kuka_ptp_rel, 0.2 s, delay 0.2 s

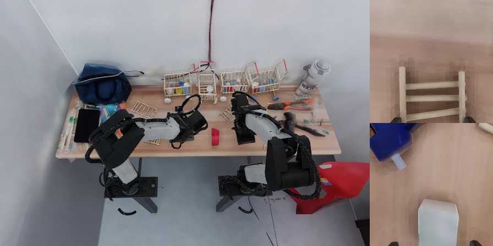R joints 8 73 37 -49 15 93, 203 -246 38, 12 -24 -96, -99 -8 -11, 56. L joints -53 92 45 -29 -22 -57, 227 30 18, 43 4 -90, 11 -99 0, 50. Camera -193 18 894, 48 -1 -88, -1 -100 0

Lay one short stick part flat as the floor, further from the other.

R: PTP_REL {A1 -0.69, A2 3.17, A3 0.97, A4 0.04, A5 0.08, A6 0.09}
R: GRIP(55.1)
L: PTP_REL {A1 -0.65, A2 -1.88, A3 0.67, A4 -1.45, A5 -0.45, A6 -2.97}
L: GRIP(39.5)
